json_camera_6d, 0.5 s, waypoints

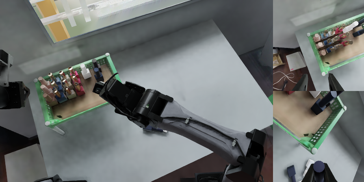R -35 8 710, -19 -24 95, 37 -92 -16, 17. L -338 3 597, 0 -11 99, 100 -5 0, 38. Camera 878, 0 -39 -92
{"right": {"position": [-0.035, 0.008, 0.710], "rotation": [-0.910, -0.323, -0.260, 0.369, -0.916, -0.155], "gripper": 0.017}, "left": {"position": [-0.338, 0.003, 0.597], "rotation": [-0.050, -0.992, -0.114, 0.999, -0.050, -0.004], "gripper": 0.038}}

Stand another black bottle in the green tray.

{"right": {"position": [-0.085, -0.040, 0.648], "rotation": [-0.583, -0.558, -0.591, 0.766, -0.619, -0.171], "gripper": 0.002}, "left": {"position": [-0.338, 0.003, 0.597], "rotation": [-0.048, -0.992, -0.118, 0.999, -0.049, 0.000], "gripper": 0.037}}
